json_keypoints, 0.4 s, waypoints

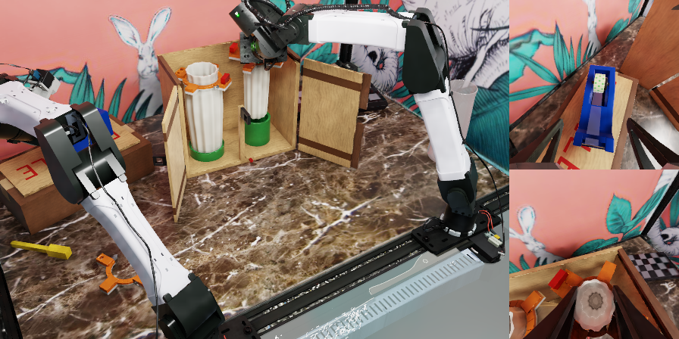R 497 -105 258, 82 -32 -47, -38 -92 -4, 49. L 541 359 169, 50 -64 -58, -78 -62 1, 92. Camera -474 480 797, 67 -40 -62, -51 -86 0
{"right": {"points": [398.2, -66.9, 315.1, 509.9, -73.2, 259.6, 483.5, -137.2, 257.0]}, "left": {"points": [480.4, 436.0, 239.4, 496.7, 324.7, 169.6, 584.4, 394.2, 168.8]}}

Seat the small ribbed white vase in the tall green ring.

{"right": {"points": [392.3, -67.2, 323.4, 500.3, -77.4, 265.1, 480.3, -128.6, 262.9]}, "left": {"points": [480.2, 435.9, 239.3, 496.6, 324.5, 169.5, 584.5, 394.3, 169.0]}}
